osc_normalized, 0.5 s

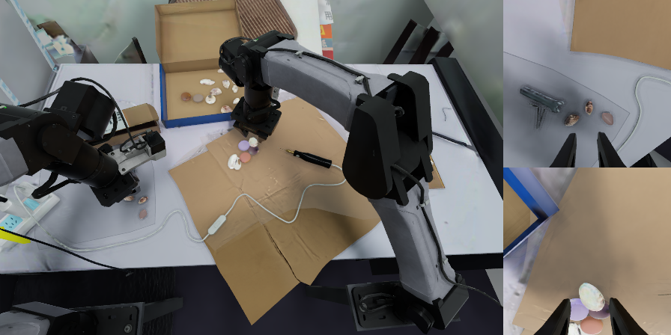R 401 -41 34, 1 1 -100, -49 -87 -2, 39. L 259 228 83, 10 -10 -99, -81 -59 -2, 22. Camera 61 7 564, 42 -6 -90, -7 -100 3

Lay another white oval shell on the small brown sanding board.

[-0.009, 0.004, -0.068, 0.000, 0.000, 0.000, 0.13, -0.007, 0.002, -0.008, -0.004, -0.003, 0.002, 0.51]
